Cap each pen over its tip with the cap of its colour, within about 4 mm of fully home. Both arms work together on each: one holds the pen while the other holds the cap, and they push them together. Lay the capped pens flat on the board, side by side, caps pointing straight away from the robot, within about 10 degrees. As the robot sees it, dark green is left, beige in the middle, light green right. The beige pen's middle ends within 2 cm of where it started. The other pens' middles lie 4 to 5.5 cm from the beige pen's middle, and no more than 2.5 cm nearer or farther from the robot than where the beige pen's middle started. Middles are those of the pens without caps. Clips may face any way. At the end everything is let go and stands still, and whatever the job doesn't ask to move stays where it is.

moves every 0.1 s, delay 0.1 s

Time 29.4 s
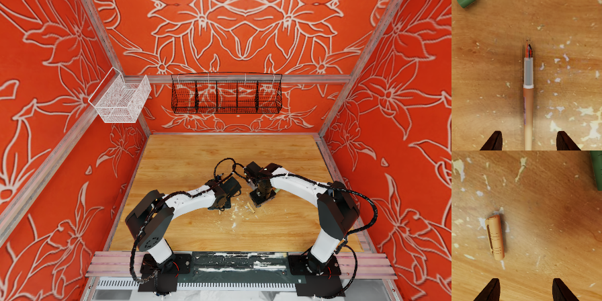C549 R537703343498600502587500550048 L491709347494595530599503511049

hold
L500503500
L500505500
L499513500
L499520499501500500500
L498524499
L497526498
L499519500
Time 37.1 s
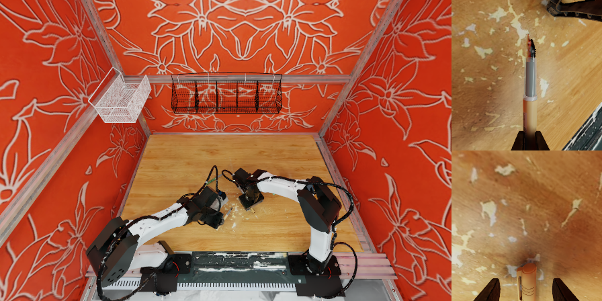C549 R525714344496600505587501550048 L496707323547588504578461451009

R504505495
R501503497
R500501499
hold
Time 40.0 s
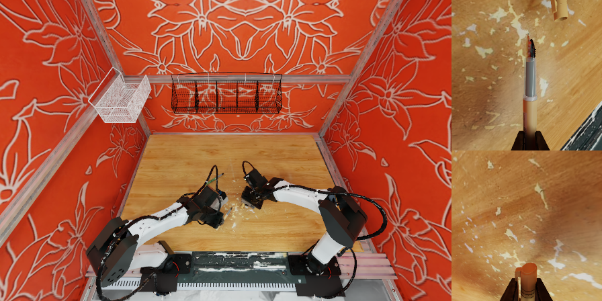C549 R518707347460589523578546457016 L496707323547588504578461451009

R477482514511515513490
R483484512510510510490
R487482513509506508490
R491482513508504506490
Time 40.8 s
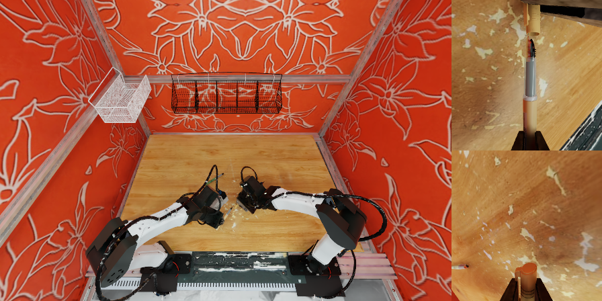C549 R514708348457585532569553451016 L496706323547588504578461451009

R494485508506501504490
R495487506504501503490
R496491504503500502490
R498496502
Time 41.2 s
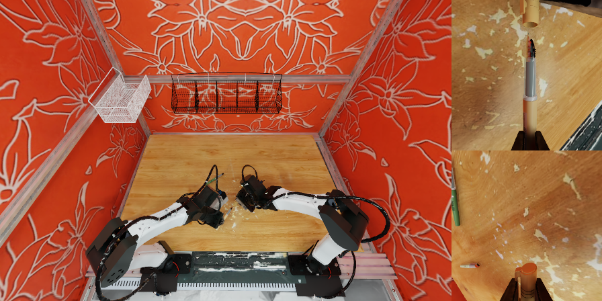C549 R513704350455582536567557453016 L496706323547588504578461451009

R498498502
R499498501
R499498501
R499498501
R499498501
hold
R499498501
hold
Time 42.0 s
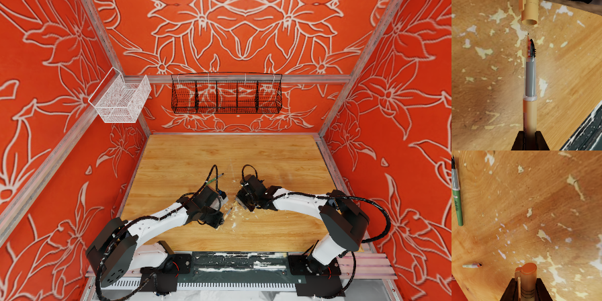C549 R513704350455581537567558453016 L496706323547588504578461451009

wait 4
R500501498
R499501497
R498501496500499500490
R497501495
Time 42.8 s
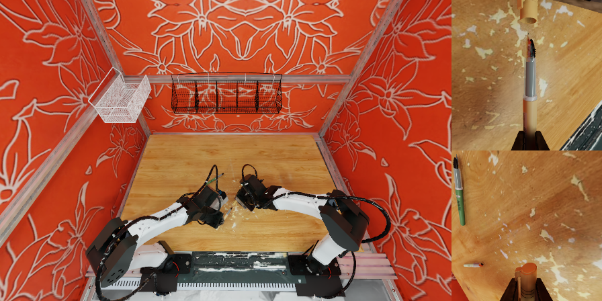C549 R512704350455581537567558454016 L496706323547588504578461451009

R496501494499498500490
R496501494
R495501493500498500490
R495501492
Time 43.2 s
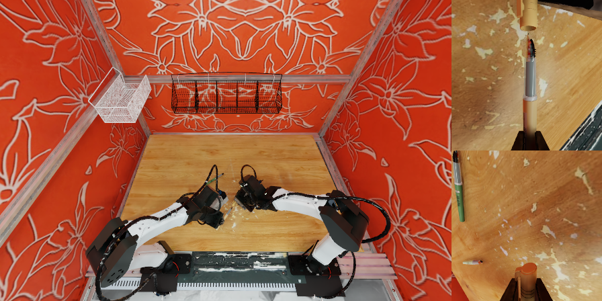C549 R511704349454581536568558455016 L496706323547588504578461451009

R493501489
R492501488
R489501483
R488501481
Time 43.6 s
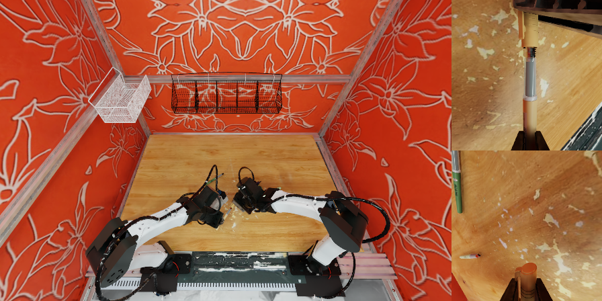C549 R508704345454581535569558457016 L496706323546588505579462451009

R487500479
R487500479
R490500483
R491500485
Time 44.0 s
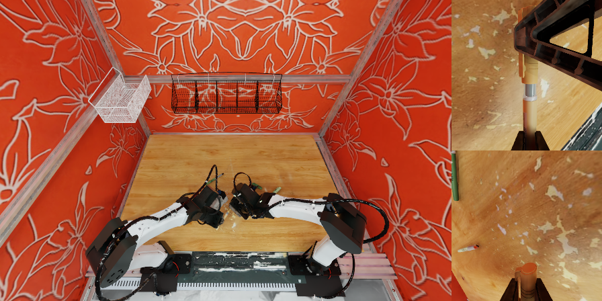C549 R504704339454582535569558456016 L496706323546588505579462452009

R495500491
R497500494
R498500496
R499500498
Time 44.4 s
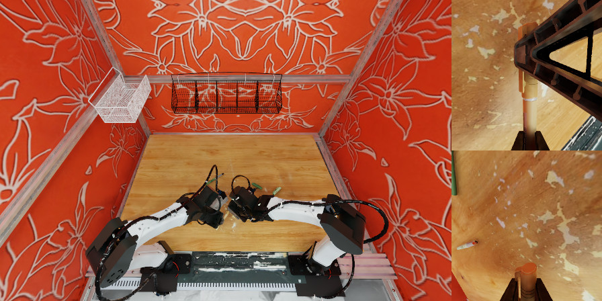C549 R504704338455582536568558455016 L495706323546589505578462451009

R499500498
R499500498
R499500498
R499500498
R499500498
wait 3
R499501499500499501531
R499501499500499501531
R500501500500499500524
R503504500 L497503501
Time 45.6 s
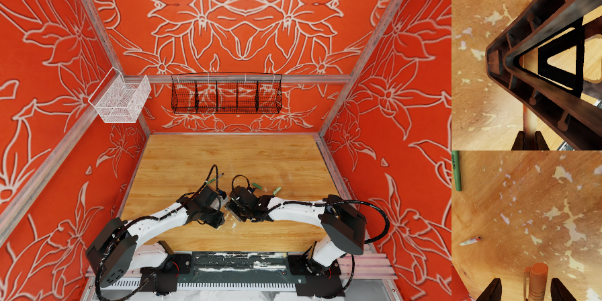C549 R502702338452580536568560457045 L497705323549587504577459450009

R505506499 L496503501
R505506499 L496503501
R508503501498501498500 L496503501
R510500504 L496503501
R516494509 L496503501
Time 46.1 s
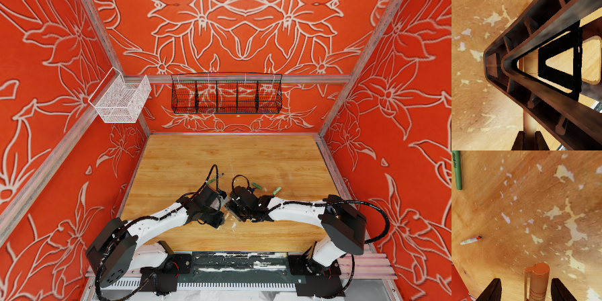C549 R503703338452580535568559457046 L497706323549587504577460450009

R522490514 L497503500
R528487519 L496503505501495504492
R531487519 L496504511503491506492
R531492519497492495500 L493505527506479512492
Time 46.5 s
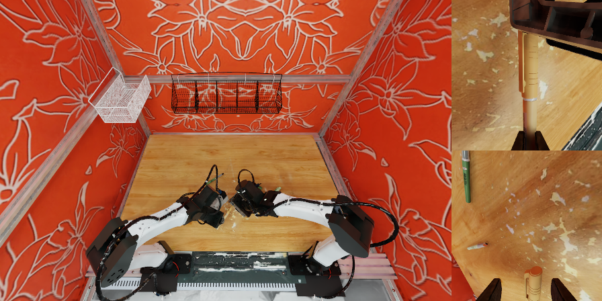C549 R510698344452580537566560456046 L495707324545589507580463453009

R530496519496484492500 L492506541509469518492
R528501521494471487500 L490506553511461524492
R525504523494459484500 L486508558511456527492
R525514520493449479500 L482513549508461524492
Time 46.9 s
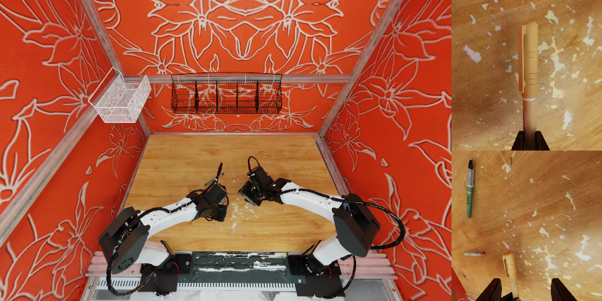C549 R519695355454584528578553467046 L495710337521595524596485476009

R529522513492443476500 L480517536506467520492
R531522508494439474500 L480518518504478513492
R534520507496438474500 L485517508503486508492
R537518508499438474500 L490510504502492504492
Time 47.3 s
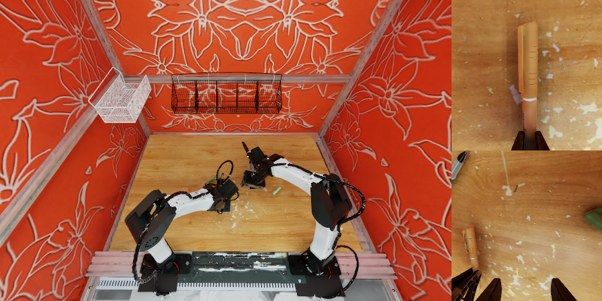C549 R524699366466594507593533514046 L492715346500595530600501499009

R541517510502439473500 L493508502502495503492
R543517512504443474500 L494507500501497502492
R542516513506447476500 L493506499501498502492
R535514510504459481500 L493505499501498503492
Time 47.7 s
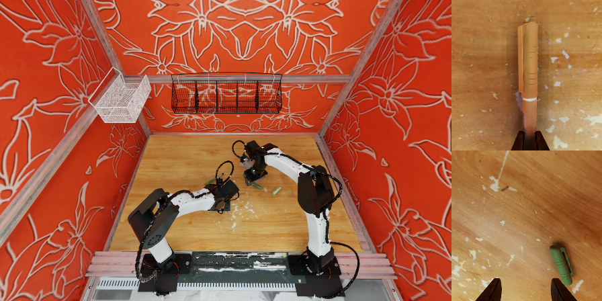C549 R531703371485599502576510565046 L492716347499595531600500502009

R528512507502469485500 L492506498500498503492
R519509504500481490500 L492506497500498503492
R514508500498489492500 L492506497500498503492
R511508499496495494500 L493506497500498503492
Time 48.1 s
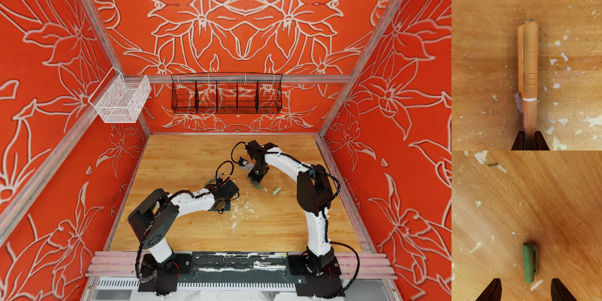C549 R536704373493600505557500582046 L491716347498595532600501503009

R509508498496498495500 L495504498
R508508497495500496500 L497502499
R508508497495501496500 L499501499
R507507496495501497500
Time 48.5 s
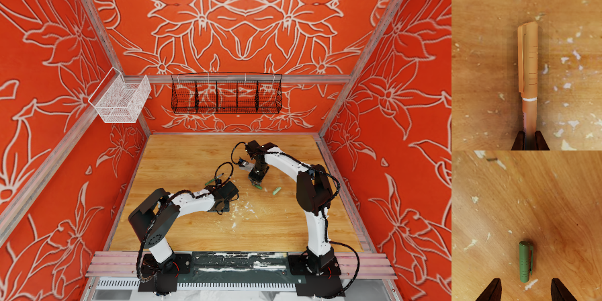C549 R536705373495600505555499583046 L490717347496595532600503504009

R505504496496501498500
R503501497
hold
hold
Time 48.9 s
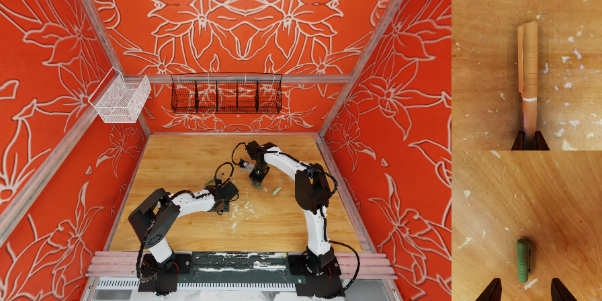C549 R538706373497600502556500583046 L490717347496595532600503504009

hold
hold
hold
L500500499499500500534
L500500499499500500534
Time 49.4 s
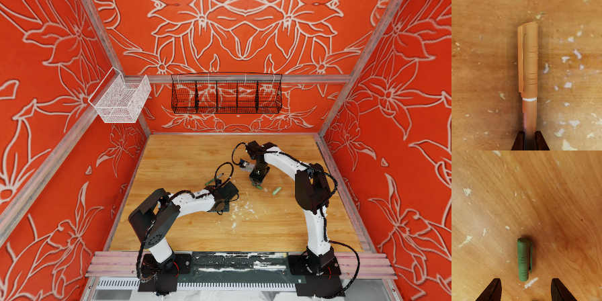C549 R538706373497600502556500583046 L490717347496595532600503504018

L500500499500500500524
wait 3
L500498500
L500495501
L501488502
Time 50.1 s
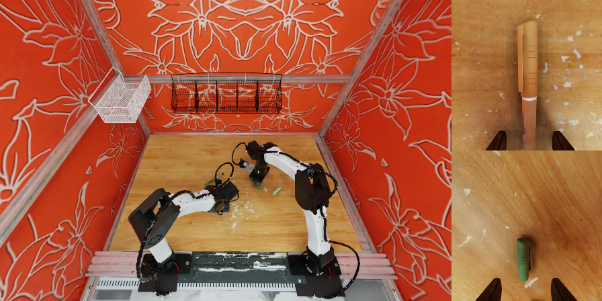C549 R538706373497600502556500583046 L490717347496595532600503504042

L502481503
L502474508501503499500
L502468512501506498500
L497470527502518498500
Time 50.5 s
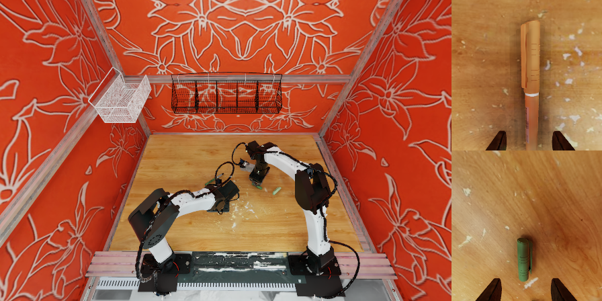C549 R538706373497600502556501583046 L490714347494595530600505502042

L492474540501529498500
L486481557501544499500
L488485568502557498500
L493489571503564497505
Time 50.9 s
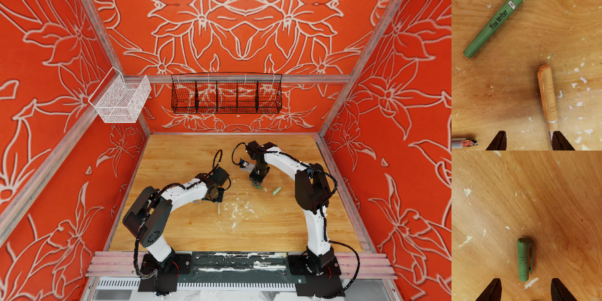C549 R538706373497600501556501583046 L482710362501596528597506476042

L496492568503566497505
L503491549504557496500
L507489533504546496500
L509490513503531496500
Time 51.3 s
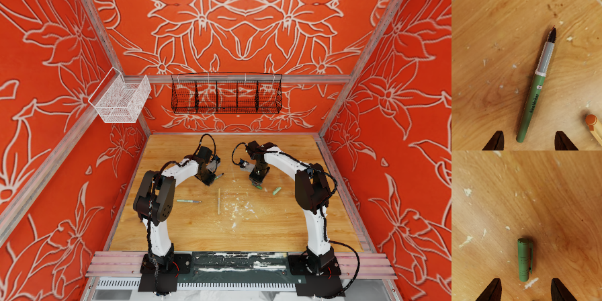C549 R538706373496600501556501583046 L477710381515596524575505434046

L511491505502521496500
L509492502501512496500
L509492503502508496500
L508491506502505495500
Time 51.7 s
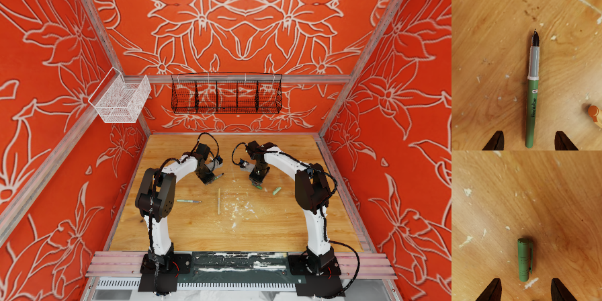C549 R538706373496600501556501583046 L478710380518596521565505424046

L508491506502504495500
L507492506502503496500
L504495504501502497500
L502499502
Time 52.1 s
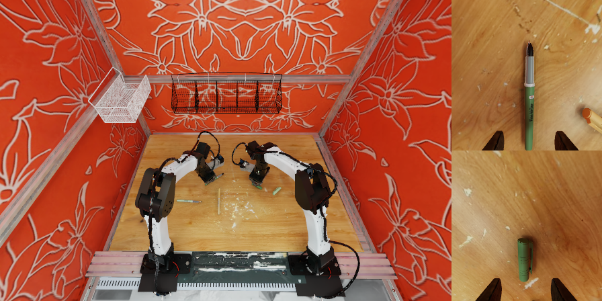C549 R538706373496600501556501583046 L481708382522595522562504421046

hold
hold
L498499501
L498499501
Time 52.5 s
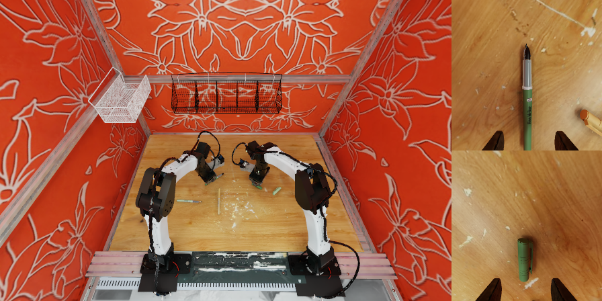C549 R538706373496600501556501583046 L481708382523595521561503421046

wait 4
R500503499 L500502500
R500506499 L500505499
R500514498 L500513499
R500522497 L499521498
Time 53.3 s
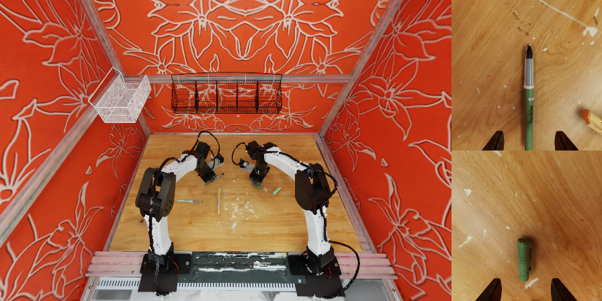C549 R538706373496600502556501583046 L481708382523595522562503421046

R500526497 L499528498
R499526500 L499532496
R498519502 L499525498
R497513503 L500517499
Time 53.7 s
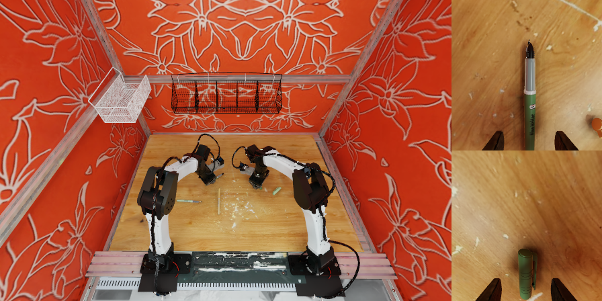C549 R538713372497600500556501583046 L481715382523595521562503421046

R498508501 L500510499
R499506500 L499509498
R500505499 L499509496
R500505498 L498510495
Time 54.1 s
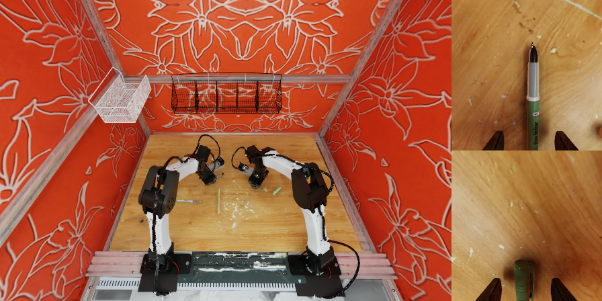C549 R537714373496600502556501583046 L481715383524594523562504421046

R500505497 L498510494
R500505497 L498510494
R500504498 L498508495
R500502499 L499505497
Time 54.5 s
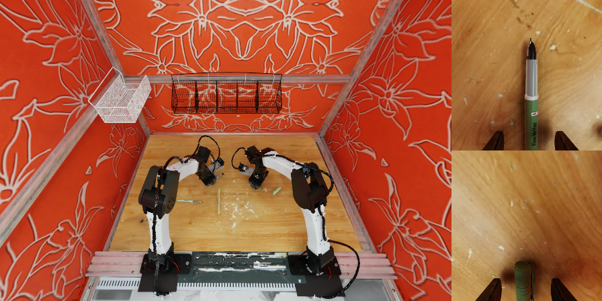C549 R538715373497600501556501583046 L481717382523595522562503421046

hold
hold
hold
hold
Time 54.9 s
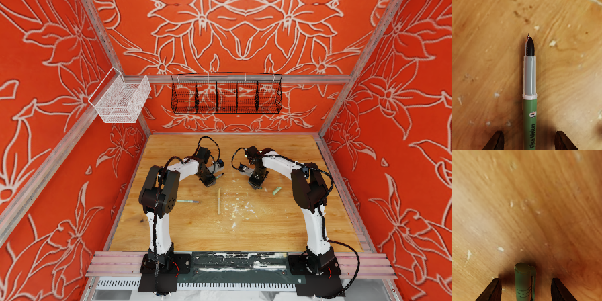C549 R538715373497600501556501583046 L481718382523595522562503421046

hold
R500500499500500499460 L500500500500499500460
R500500499500500499460 L500500500500499500460
R500500499500500499476 L500500499500499500475
R501500500500500499485 L500500499500499500492
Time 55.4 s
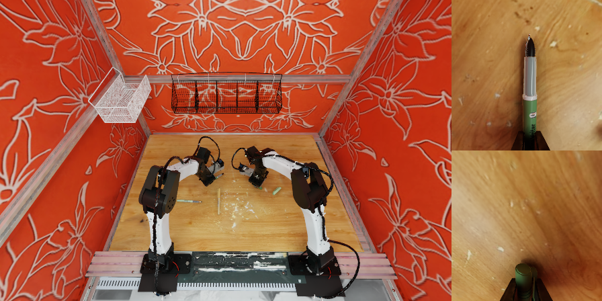C549 R538715373497600501556501583016 L481718382523595522562503421010

R501500500500500499485 L500500499500499500492
R501500500500500499485 L500500499500500500492
L500497500
L500495500
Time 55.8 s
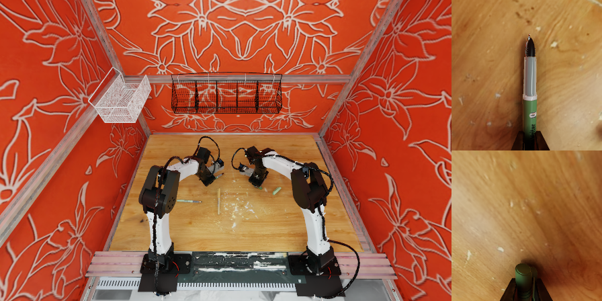C549 R538715373497600501556501583016 L481718382523595522562503422010

R501497501 L500485501
R500494502 L501475501
R499487503 L505467493502499502492
R498479504 L510459488506498504492
R497474500502508500490 L519454471513496507492
R497472495503516499490 L527458454517494511492
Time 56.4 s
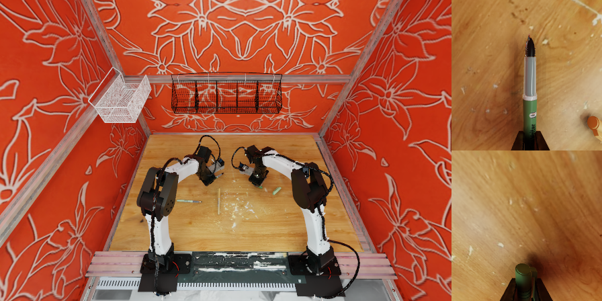C549 R538712373497600501557501582016 L483710378520595525563507423010

R496475484504531497490 L530474441519492514492
R493473478507543496490 L530484443522488516492
R493474473509555495490 L527494447524485517492
R494477471509562493490 L525497450526482517492
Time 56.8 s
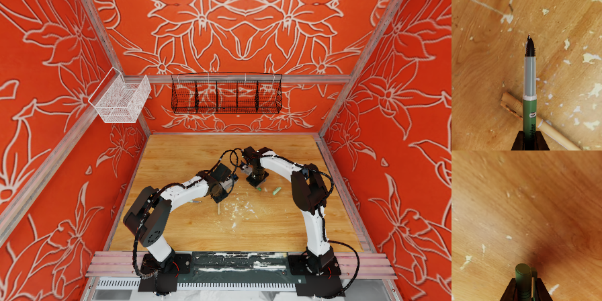C549 R535710367504600502581496559016 L496707352504592539558529424010

R496481471508567492490 L524494451528481516492
R498485470506570491490 L522494449528480517492
R500487468504571490490 L517495452526480518492
R500488467503571490490 L517490457526481516492
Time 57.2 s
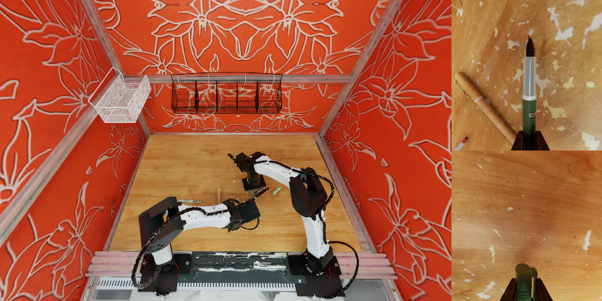C549 R533709359515599499599485500016 L508711330485581557555555436010

R497488469502564491490 L508484472522483512492
R493489471500556492490 L498482482519486510492
R490491474499541495490 L489481497514490508492
R489493476499528497490 L487482504511494507492
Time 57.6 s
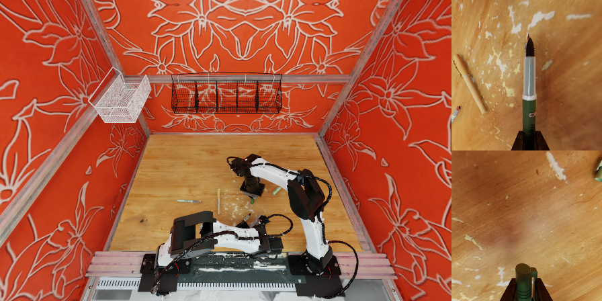C549 R532707352521597491583477448016 L514711319472571565557567452010

R491495480499516498490 L490484506508497506492
R494495485499509499490 L494486506506499505492
R498495490498505499490 L496487506505500504492
R501495493498503499490 L497488506505501504492
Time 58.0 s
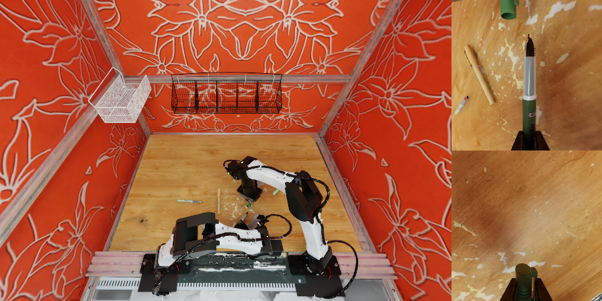C549 R529707348520597488575477438016 L512709320469568566558569456010

R502495494 L497490505504501504492
R502495495 L497494503503501504492
R502495495 L498497502502500503492
R502495495
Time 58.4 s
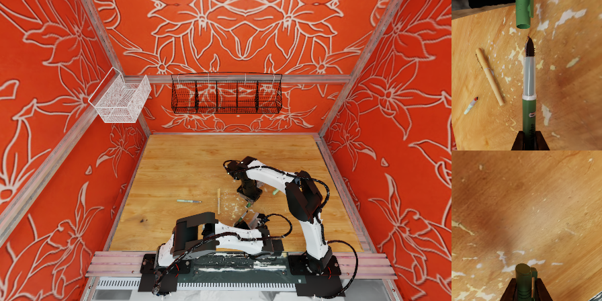C549 R529707348521597488574476438016 L511707321468565569555572458010

R502496496
R501496497
R500497499
R499497500
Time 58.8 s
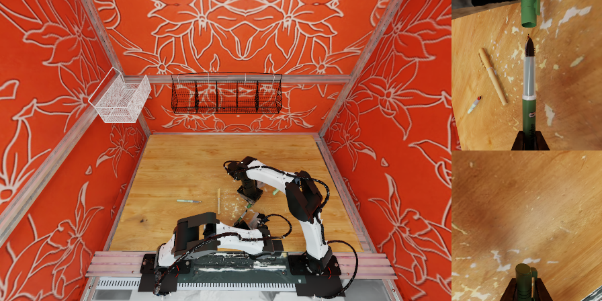C549 R530706347522597486574474438016 L511707321467564569554573459010

R499497500
R499497501
R499497501
R499497501
R499498501
R499498501
R499498501
R499498501
R501498499 L500502499
R502499496 L501503499
R502500496 L500503499
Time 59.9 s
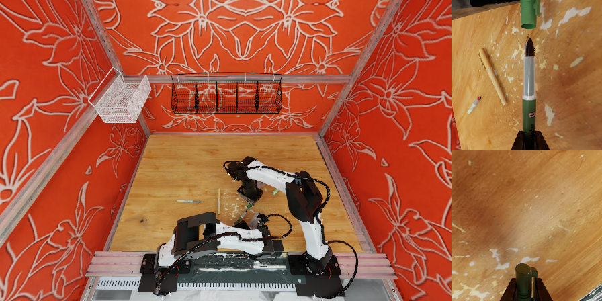C549 R530705346521597486574475438016 L511707321467564569555573459010

R502503496 L500502500
R502505498
R502506498
R501505499 L500502499
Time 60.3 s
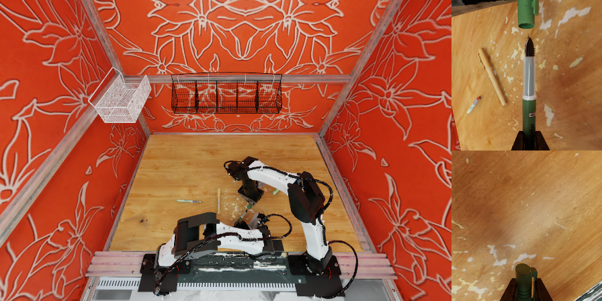C549 R531705345522597486574475438016 L511707321467564569555573459010

R500503500
hold
hold
hold
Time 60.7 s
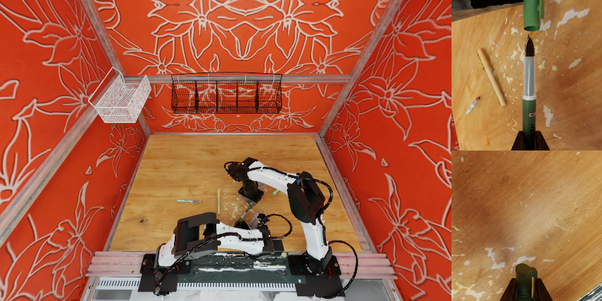C549 R530706345521597486574475438016 L511707322467564569555573459010

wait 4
R499499499
R499499499 L499501500
R497499497499499500490
R496499496500498500490
R494499493
R492499492500498499490
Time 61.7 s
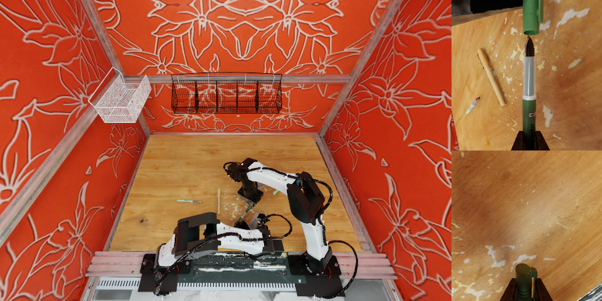C549 R529706344521597487575475439016 L511707321467564569555573459009

R491499488 L500502500
R489499486 L500502500
R487499483 L500502500
R486499481
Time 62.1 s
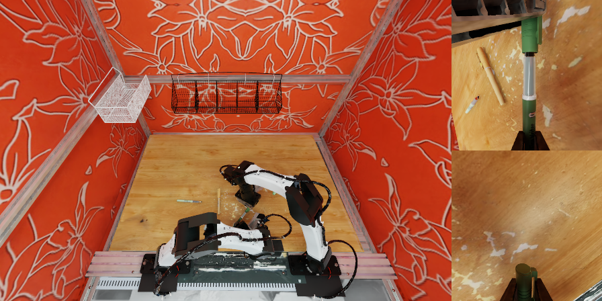C549 R526706341522597488575475438016 L511708321467564569556572459009

R485499479
R485499479
R490499485
R494499490
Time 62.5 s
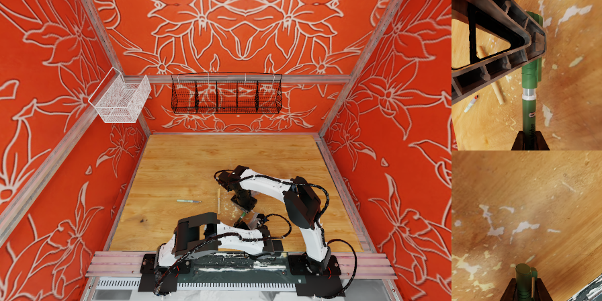C549 R521706335522597488574475438016 L511708321467564569556572460009

R500499497498498501490
R502499499498498500490
R502499500498498500490
R502499500498498500490
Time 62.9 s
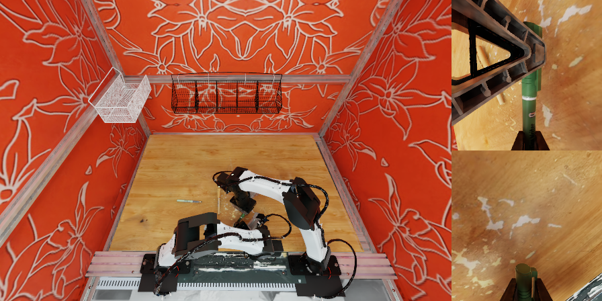C549 R521706335522597488574475438016 L511708321467564569556572460009

R502499500498498500490
R501499499498498500490
R501499499498497500490
R501499499498497500490
